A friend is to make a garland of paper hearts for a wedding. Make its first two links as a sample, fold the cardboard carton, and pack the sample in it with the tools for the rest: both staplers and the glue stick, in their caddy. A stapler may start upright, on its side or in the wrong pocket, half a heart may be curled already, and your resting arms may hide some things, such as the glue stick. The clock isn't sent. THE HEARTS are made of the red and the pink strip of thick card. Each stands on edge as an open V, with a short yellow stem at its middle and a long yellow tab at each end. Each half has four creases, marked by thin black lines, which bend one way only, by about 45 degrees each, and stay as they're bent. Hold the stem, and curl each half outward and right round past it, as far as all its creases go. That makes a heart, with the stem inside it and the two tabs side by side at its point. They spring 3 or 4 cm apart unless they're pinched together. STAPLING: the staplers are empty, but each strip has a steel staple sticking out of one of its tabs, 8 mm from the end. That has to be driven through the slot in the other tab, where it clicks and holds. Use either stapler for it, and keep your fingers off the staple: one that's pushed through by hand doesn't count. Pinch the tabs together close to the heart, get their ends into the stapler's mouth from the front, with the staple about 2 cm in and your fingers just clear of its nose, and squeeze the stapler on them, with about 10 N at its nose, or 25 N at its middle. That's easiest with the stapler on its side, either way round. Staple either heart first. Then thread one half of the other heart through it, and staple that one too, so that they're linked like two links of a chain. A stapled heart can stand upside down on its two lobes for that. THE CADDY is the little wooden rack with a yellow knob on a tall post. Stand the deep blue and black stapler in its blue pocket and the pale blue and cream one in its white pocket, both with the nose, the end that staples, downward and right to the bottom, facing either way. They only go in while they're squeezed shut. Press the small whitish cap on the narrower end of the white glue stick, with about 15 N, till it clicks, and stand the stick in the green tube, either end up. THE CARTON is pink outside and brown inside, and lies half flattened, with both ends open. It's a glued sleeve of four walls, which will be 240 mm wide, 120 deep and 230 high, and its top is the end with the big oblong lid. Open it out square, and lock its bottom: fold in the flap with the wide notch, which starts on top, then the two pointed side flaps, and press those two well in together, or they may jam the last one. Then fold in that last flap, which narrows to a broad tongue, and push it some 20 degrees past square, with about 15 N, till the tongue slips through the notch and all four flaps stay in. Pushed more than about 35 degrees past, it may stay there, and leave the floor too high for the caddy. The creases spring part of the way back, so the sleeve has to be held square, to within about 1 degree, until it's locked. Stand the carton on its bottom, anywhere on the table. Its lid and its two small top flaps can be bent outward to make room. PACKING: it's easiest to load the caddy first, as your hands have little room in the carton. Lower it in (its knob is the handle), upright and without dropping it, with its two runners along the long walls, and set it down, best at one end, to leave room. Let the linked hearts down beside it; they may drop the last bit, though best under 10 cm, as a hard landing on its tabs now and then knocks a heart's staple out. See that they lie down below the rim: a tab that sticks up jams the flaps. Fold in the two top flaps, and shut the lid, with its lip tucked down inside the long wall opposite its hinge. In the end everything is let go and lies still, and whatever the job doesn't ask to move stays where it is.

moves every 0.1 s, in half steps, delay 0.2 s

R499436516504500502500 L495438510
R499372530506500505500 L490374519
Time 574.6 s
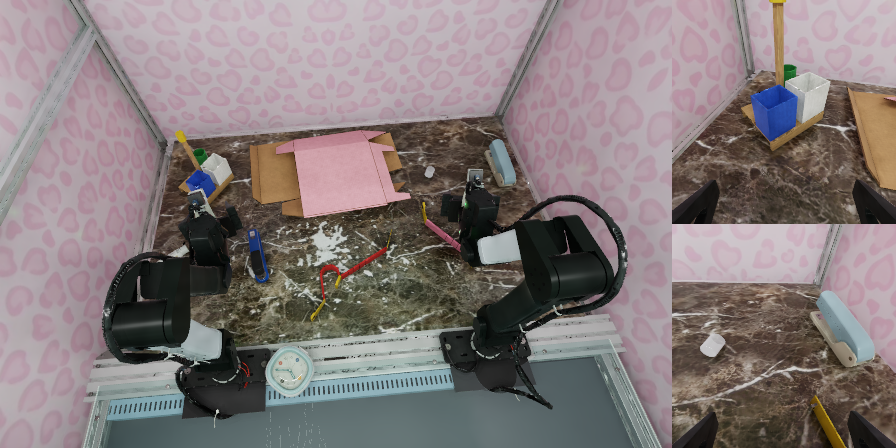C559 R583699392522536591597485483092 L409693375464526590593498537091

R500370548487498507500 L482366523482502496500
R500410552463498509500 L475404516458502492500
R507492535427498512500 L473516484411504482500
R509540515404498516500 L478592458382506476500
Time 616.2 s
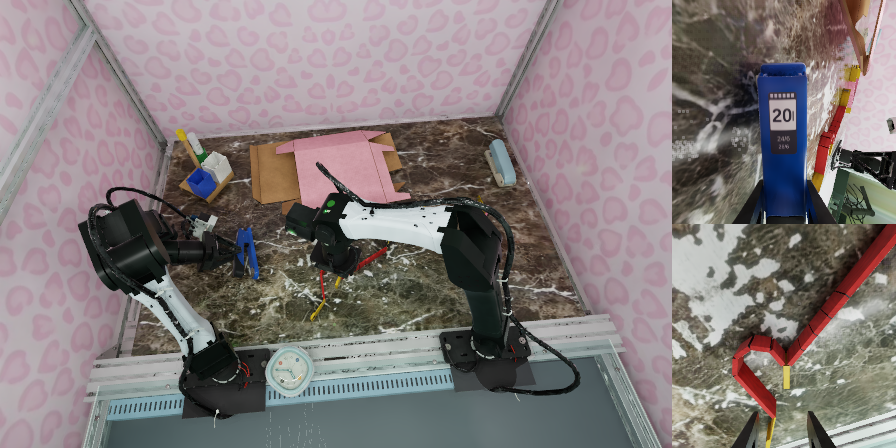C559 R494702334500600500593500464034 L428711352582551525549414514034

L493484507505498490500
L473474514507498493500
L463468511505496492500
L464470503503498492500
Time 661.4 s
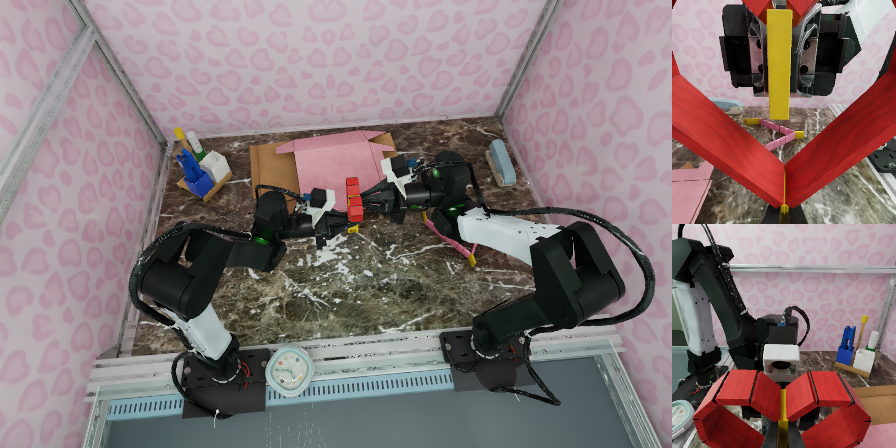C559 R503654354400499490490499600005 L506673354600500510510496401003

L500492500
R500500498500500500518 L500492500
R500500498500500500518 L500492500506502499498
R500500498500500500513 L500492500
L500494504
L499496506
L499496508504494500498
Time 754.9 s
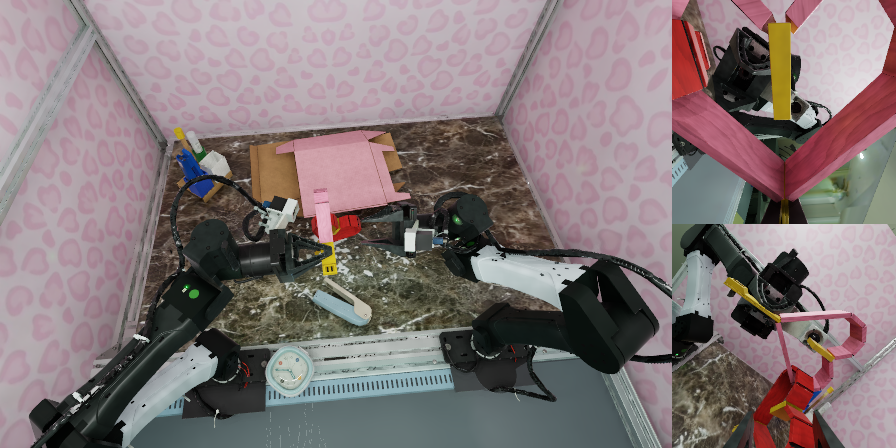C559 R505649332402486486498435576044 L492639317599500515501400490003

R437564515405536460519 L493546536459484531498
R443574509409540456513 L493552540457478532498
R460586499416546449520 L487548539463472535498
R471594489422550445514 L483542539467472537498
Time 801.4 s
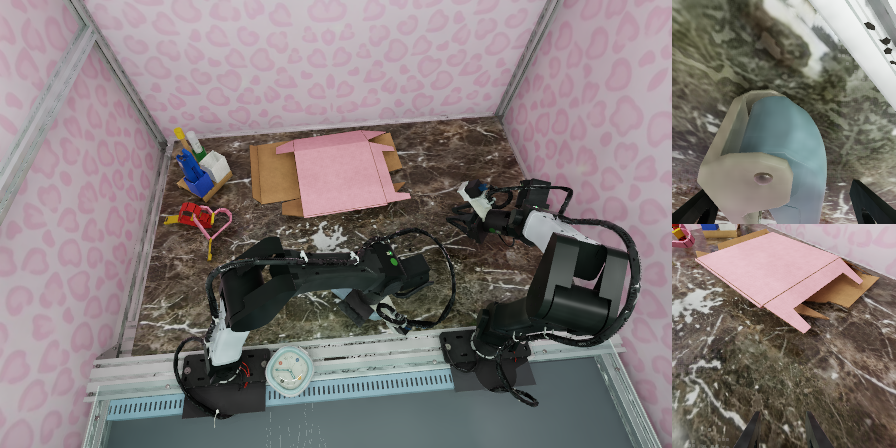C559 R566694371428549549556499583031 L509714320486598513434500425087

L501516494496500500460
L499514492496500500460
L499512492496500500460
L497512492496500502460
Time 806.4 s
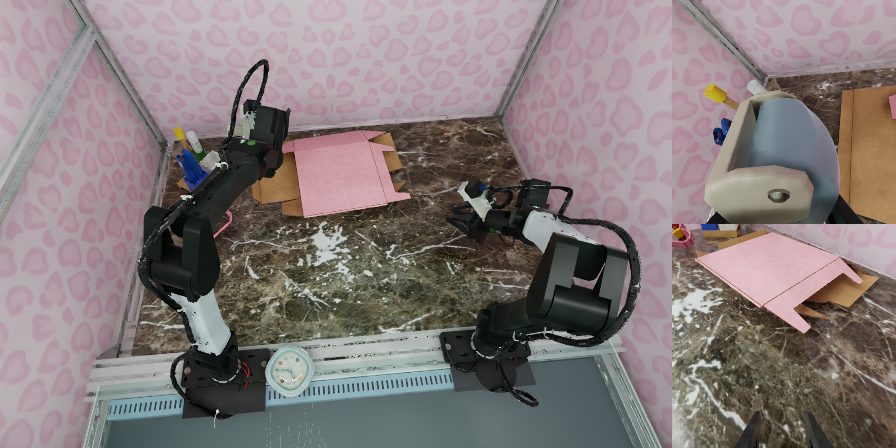C559 R566694371428549549556499583031 L428665405439549562579544543049

L385402552583438497490
L392418547572448500490
L407456530554462503490
L418486521540472505490
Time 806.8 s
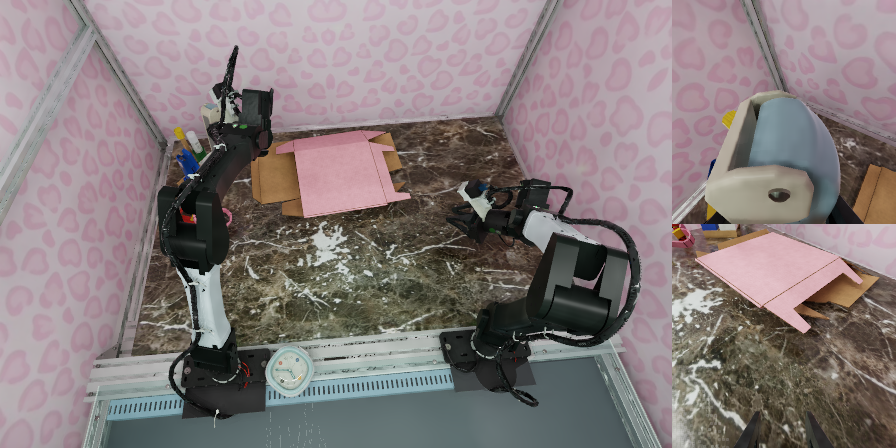C559 R566694371428549549556499583031 L413664419425537554564524573049

L445480507534478507490
L466474501530484507490
L480450500530486507490
L484434499528488506490
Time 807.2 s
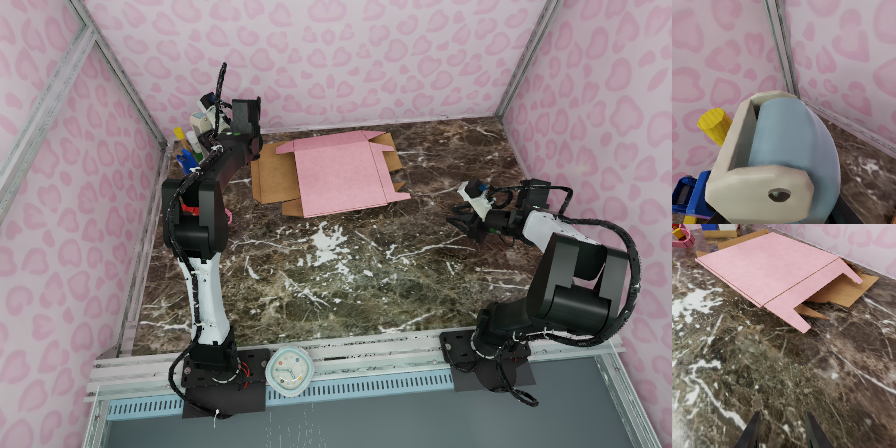C559 R566694371428549549556499583031 L403675422420535549558520579049

L484438497524488506490
L484442497522490506490
L484442497522490506490
L484442495520488506490
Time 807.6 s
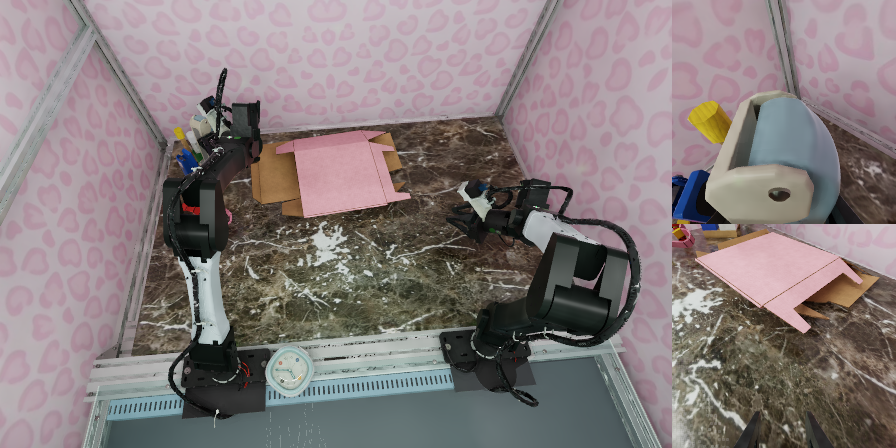C559 R566694371428549549556499583031 L403676423420534550557518580049

L484442495520488506490
L484442495520488506490
L484442495520490506490
L484442495520490506490
L484442495520488506490
L484442495518488506490
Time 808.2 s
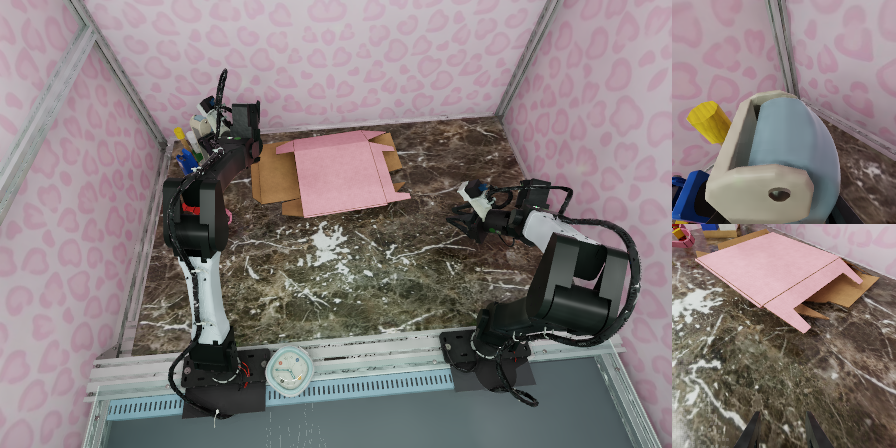C559 R566694371428549549556499583031 L403676423420534550557517580049

L484442495518488506490
L484440495517488508490
L484440495518490506490
L484440495518488506490
L484442495518488506490
L500500500500500500490
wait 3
L494480497506496503490
L486448495515490507490
L483432492519486508490
L483432492519486508490
L485434493519486508490
L485434493519486508490
L485434493519486508490
L485434493519486508490
L483434492519486508490
L485434493519488508490
L486438495518488506490
L486438495518490506490
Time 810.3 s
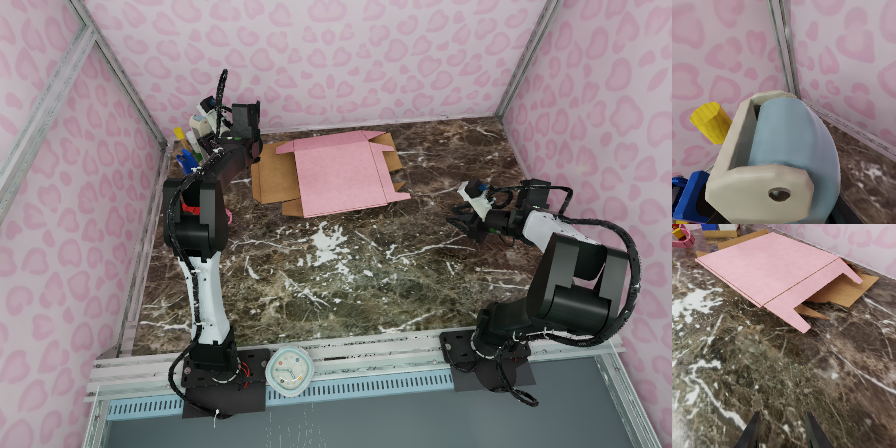C559 R566694371428549549556499583031 L402676423419533549557518581049

L486438495518490506490
L486442495518490506490
L486442495518490506490
L486442495518490506490
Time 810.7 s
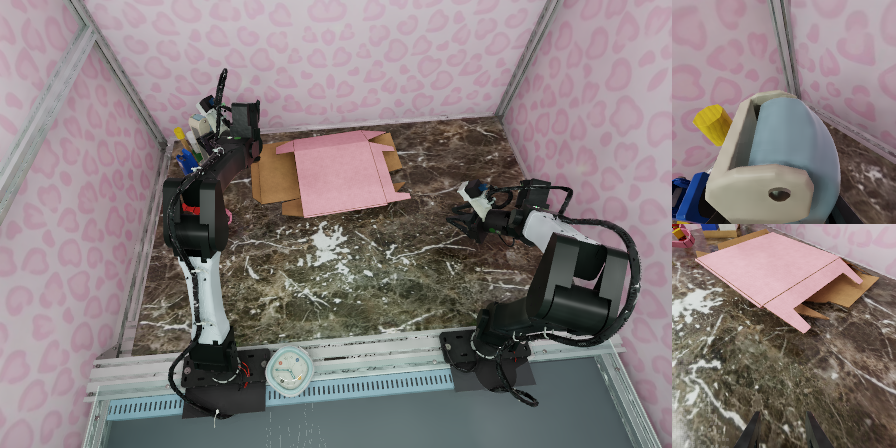C559 R566694371428549549556499583031 L402675423419532549556517581049

L486442495518490506490
L486442495518490506490
L486442495518490506490
L490446495516492505490
L494452497514494503490
L496462496510496501490
L498468496508498501490
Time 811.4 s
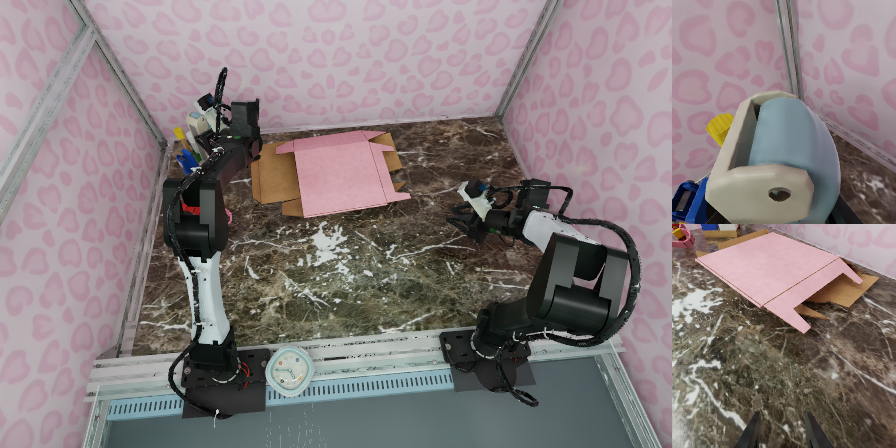C559 R566694371428549549556499583031 L401673423417529548553515583049

L498472496506500501490
L498474496
L498474496
L498476496
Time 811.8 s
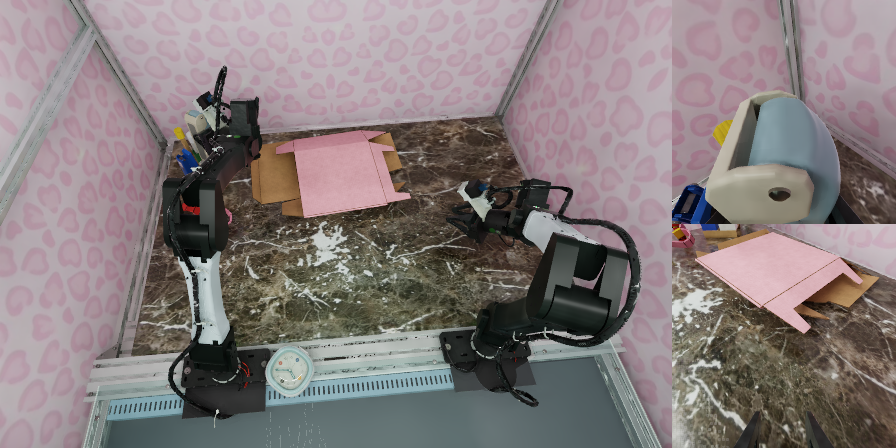C559 R566694371428549549556499583031 L401671423416528547552514584049

L500476496
L500476496
L500476496
L498476496
L498476496
L498476496
L500476496
L500478496
L500478496
L500486498
L500494498
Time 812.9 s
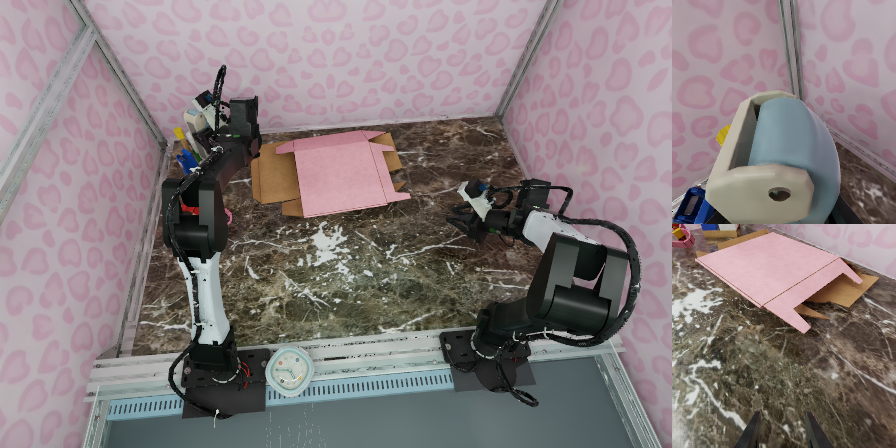C559 R566694371428549549556499583031 L401669423416527548552513584049

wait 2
L496510502498500498490
L494522503
L492532505496500498490
L491540509
L489548511494500497490
L491558511492500497490
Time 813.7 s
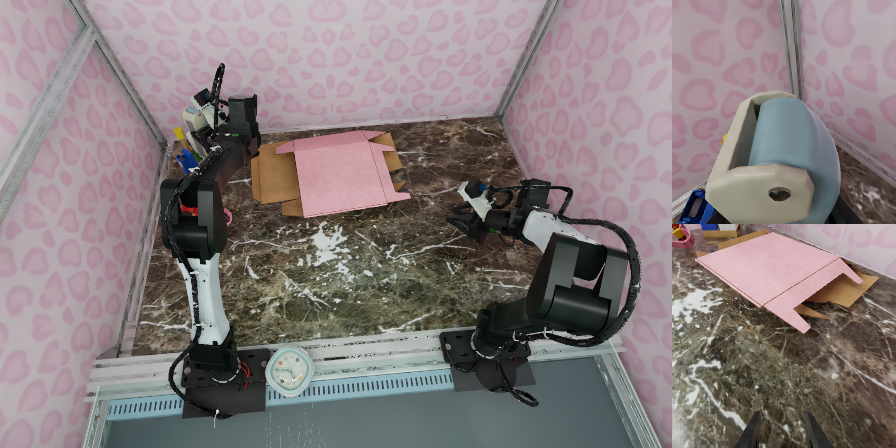C559 R566694371428549549556499583031 L401668422416526548552512584049

L495564514492502497490
L497570516492502497490
L498558524496502498490
L497544530498502498490
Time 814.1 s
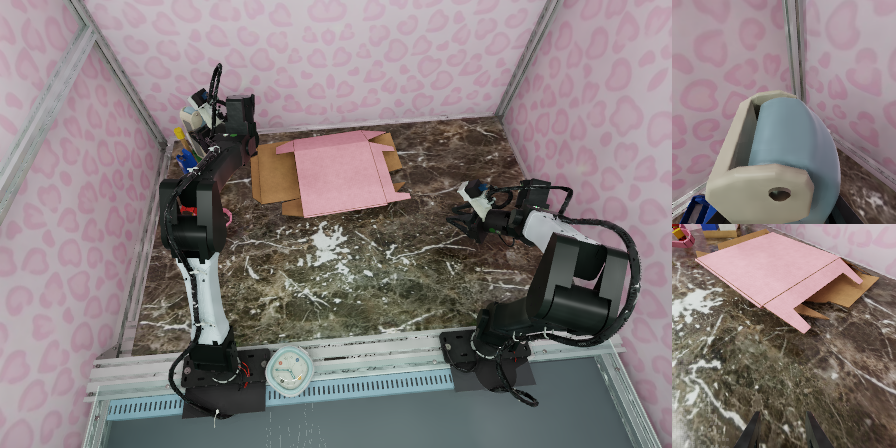C559 R566694371428549549556499583031 L399668423416526547551511585049

L496558526494502497490
L496570518492504499490
L497552506498504500490
L498534500508504499490
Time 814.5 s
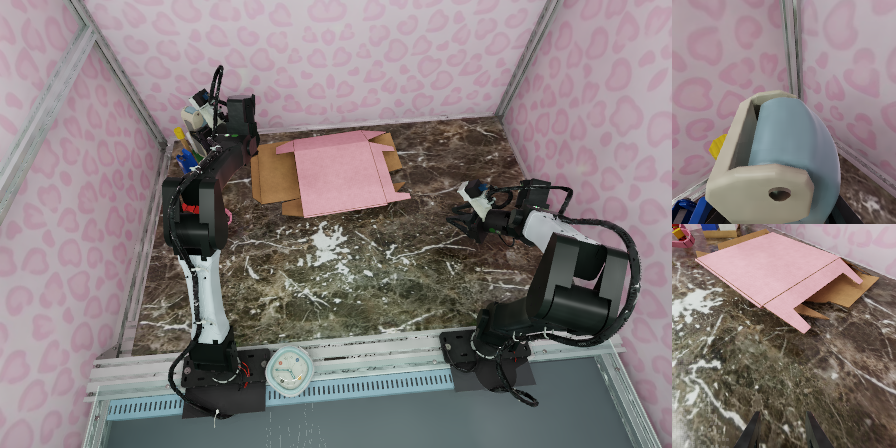C559 R566694371428549549556499583031 L399670425416525548551510585049

L501540494510504499490
L501540492516504499490
L501550492514504499490
L502554496512504499490
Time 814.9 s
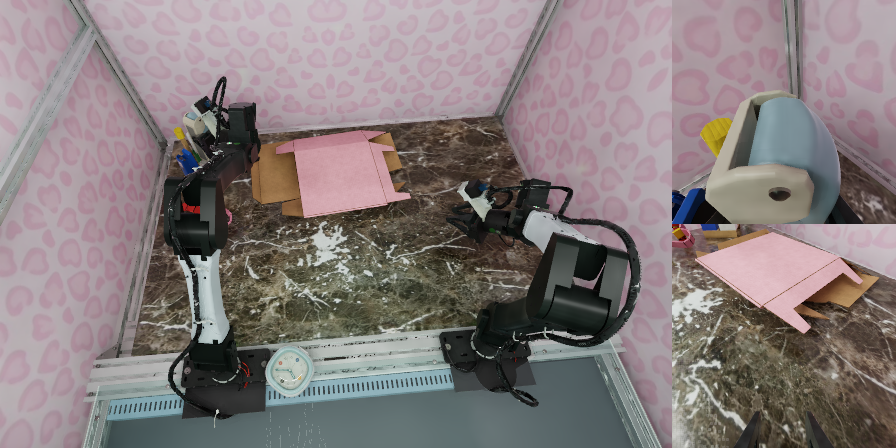C559 R566694371428549549556499583031 L399675424416523549551508586049

L502560498506504499490
L502562500
L502566502500504500490
L502572500
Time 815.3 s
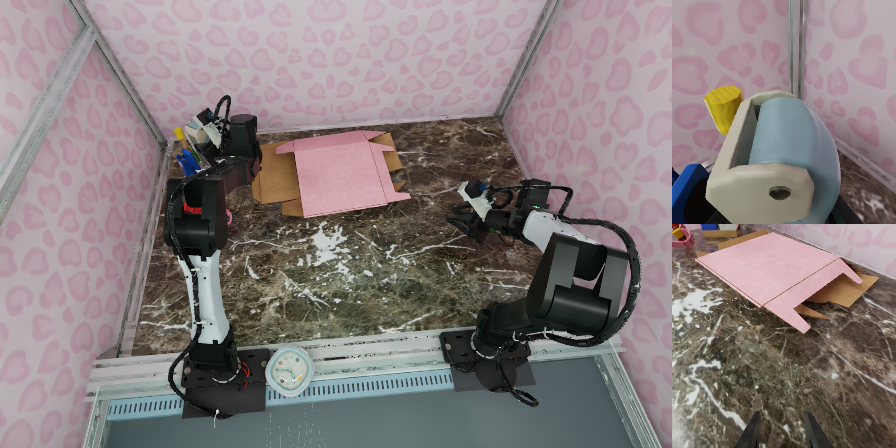C559 R566694371428549549556499583031 L399679422416519550551502586049

L504578500
L504582500494504499490
L504582500492504499490
L502580498492504499490
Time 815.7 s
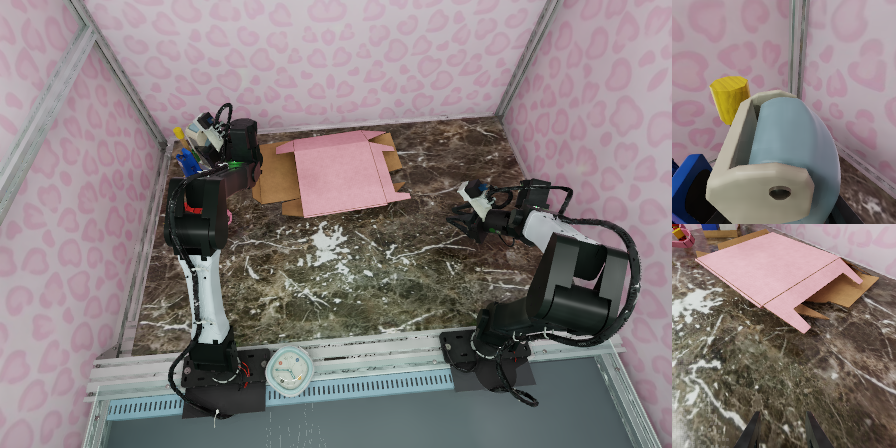C559 R566694371428549549556499583031 L399681422416517551552498586049

L502576498492504499490
L504576498490504499490
L504570500490504499490
L504568500488504499490
